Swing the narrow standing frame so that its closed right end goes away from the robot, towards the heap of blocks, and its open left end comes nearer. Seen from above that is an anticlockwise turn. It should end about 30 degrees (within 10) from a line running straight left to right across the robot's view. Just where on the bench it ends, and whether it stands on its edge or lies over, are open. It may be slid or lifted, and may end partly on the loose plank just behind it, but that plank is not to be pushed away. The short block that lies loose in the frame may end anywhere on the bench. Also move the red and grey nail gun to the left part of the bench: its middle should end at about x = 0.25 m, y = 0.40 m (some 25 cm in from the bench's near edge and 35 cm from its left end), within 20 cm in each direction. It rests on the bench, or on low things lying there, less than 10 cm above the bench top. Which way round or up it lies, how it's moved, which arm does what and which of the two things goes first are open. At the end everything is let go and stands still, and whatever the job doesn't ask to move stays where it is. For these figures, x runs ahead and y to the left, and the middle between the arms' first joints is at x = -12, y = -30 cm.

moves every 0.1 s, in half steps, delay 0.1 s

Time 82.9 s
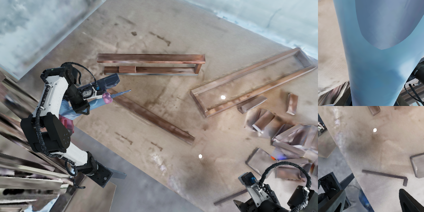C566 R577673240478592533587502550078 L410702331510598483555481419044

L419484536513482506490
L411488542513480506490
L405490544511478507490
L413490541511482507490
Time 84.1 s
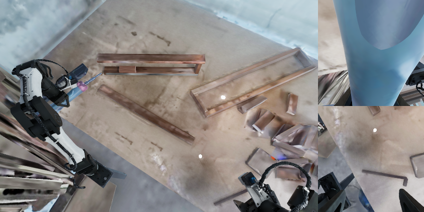C566 R577673240478592533587502550078 L381707345514598485581480445044

L461502580514454508490
L467504582514456508490
L469504583515458510490
L475504572515464510490
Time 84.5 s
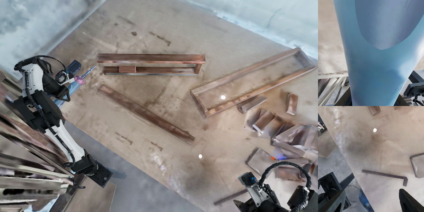C566 R577673240478592533587502550078 L377713354515598488591481462044

L481504562514468508490
L484504553514474508490
L490502550516478507490
L492502546516484507490
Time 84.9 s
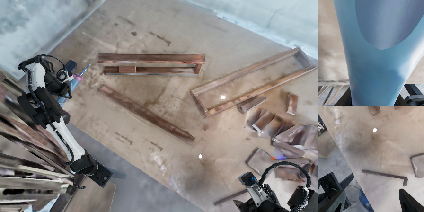C566 R577673240478592533587502550078 L376720359516598488595481474044

L494504545517486506490
L494508541517490506490
L495512535516490507490
L496520530515492505490
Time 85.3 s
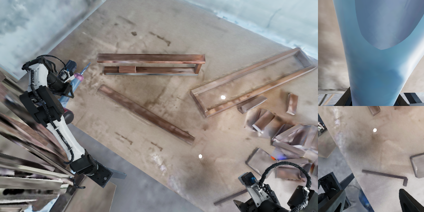C566 R577673240478592533587502550078 L376723363516598491596483478044

L500526523511494503490
L502528520508494502490
L500524521508494502490
L499518522511494503490
